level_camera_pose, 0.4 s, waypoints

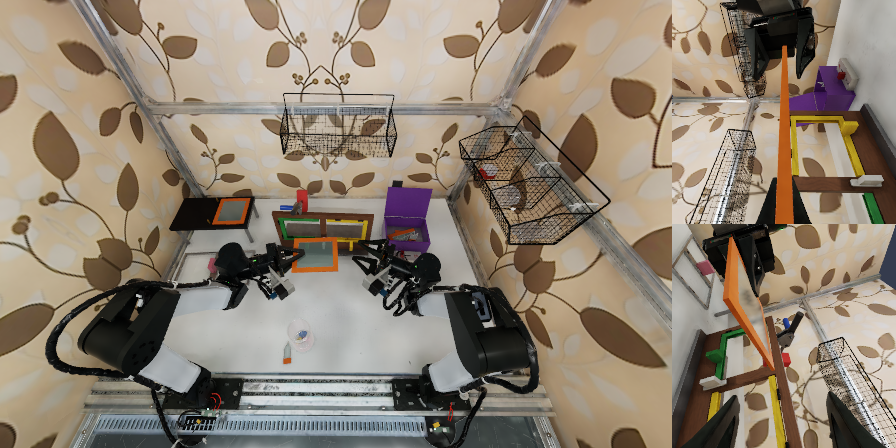R 65 590 376, -92 -11 38, 19 -97 18, 62. L -103 603 376, 95 0 30, 0 100 1, 4. Camera 801, 0 78 63, 100 0 0
R516648344408489538519403518062 L474651344595500530500600501004

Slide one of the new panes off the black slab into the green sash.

R514649344405496531508401509062 L476651344596501526499600499000
